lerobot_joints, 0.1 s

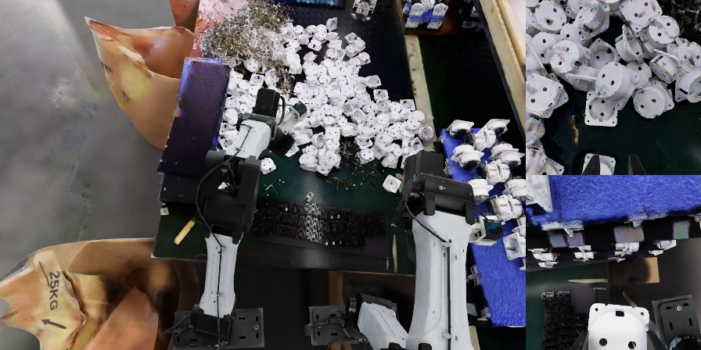R joints -16 66 66 -89 30 83, 131 -287 298, -14 -49 -86, -98 17 6, 41. L joints -15 129 93 -29 20 31, 489 -27 120, 31 -43 -85, -78 -62 3, 22. Camera -19 59 982, 43 -2 -90, -4 -100 0
{"right_j1.pos": -16.0, "right_j2.pos": 66.4, "right_j3.pos": 65.7, "right_j4.pos": -89.2, "right_j5.pos": 30.5, "right_j6.pos": 82.7, "right_grip.pos": 43, "left_j1.pos": -14.8, "left_j2.pos": 128.9, "left_j3.pos": 93.0, "left_j4.pos": -28.6, "left_j5.pos": 19.7, "left_j6.pos": 31.4, "left_grip.pos": 23}

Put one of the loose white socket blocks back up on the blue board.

{"right_j1.pos": -28.7, "right_j2.pos": 61.8, "right_j3.pos": 63.8, "right_j4.pos": -81.1, "right_j5.pos": 34.2, "right_j6.pos": 67.1, "right_grip.pos": 38, "left_j1.pos": -15.8, "left_j2.pos": 134.6, "left_j3.pos": 95.9, "left_j4.pos": -28.5, "left_j5.pos": 17.9, "left_j6.pos": 34.0, "left_grip.pos": 24}
